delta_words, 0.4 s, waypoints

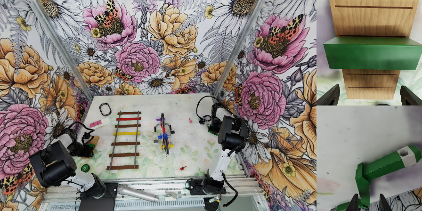R 416 854 452, 26 96 -7, 52 -8 85, 29. L -480 861 289, 2 100 1, 100 -2 -7, 82. Camera 885, 0 77 63, 100 0 0

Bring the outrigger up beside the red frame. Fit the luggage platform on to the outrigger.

R right 1 down 15 near 6 tipnear 1 ccw 1 tipleft 1 open 1 L right 1 down 8 tipaway 0 open 1
